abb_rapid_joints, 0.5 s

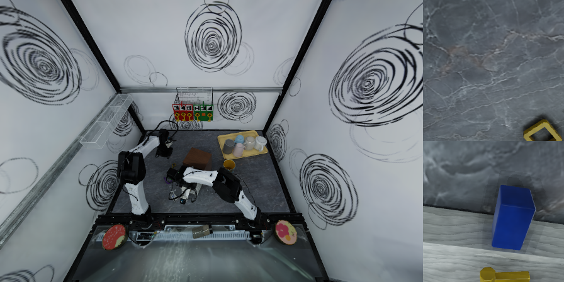R joints 66 126 99 -64 11 -99, 201 68 45, 18 -8 -98, 26 97 -3, 6. L joints -7 117 93 -59 -1 4, 416 260 76, 13 1 -99, -18 -98 -3, 4. Camera -121 -57 892, 64 -1 -77, -1 -100 1
T_ROB_R: MoveAbsJ [65.7,126.1,99.4,-63.5,11.3,-98.9], vmax, fine, tool0;
T_ROB_R: g_MoveTo 6.5;
T_ROB_L: MoveAbsJ [-6.6,117.3,92.9,-59.1,-1.3,4.0], vmax, fine, tool0;
T_ROB_L: g_MoveTo 3.9;

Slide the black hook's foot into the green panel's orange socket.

T_ROB_R: MoveAbsJ [66.6,107.7,77.5,-60.8,10.4,-89.4], vmax, fine, tool0;
T_ROB_R: g_MoveTo 0.0;
T_ROB_L: MoveAbsJ [-14.1,104.2,84.0,-46.0,-8.6,-2.3], vmax, fine, tool0;
T_ROB_L: g_MoveTo 0.0;
